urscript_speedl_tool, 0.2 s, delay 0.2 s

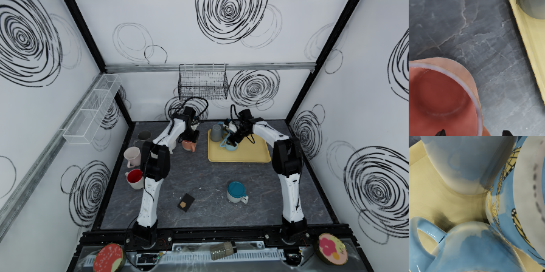R 174 796 657, -38 86 32, 62 -2 78, 95. L -66 770 624, 19 94 28, 92 -8 -38, 40. Camera 875, 0 76 65, 100 0 0

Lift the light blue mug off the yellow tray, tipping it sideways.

speedl(in_tool([-0.002, 0.000, 0.006, 0.00, 0.00, 0.00]), a=5) # right
rq_move(0) # right
speedl(in_tool([-0.019, 0.006, -0.021, -0.01, -0.02, 0.02]), a=5) # left
rq_move(148) # left
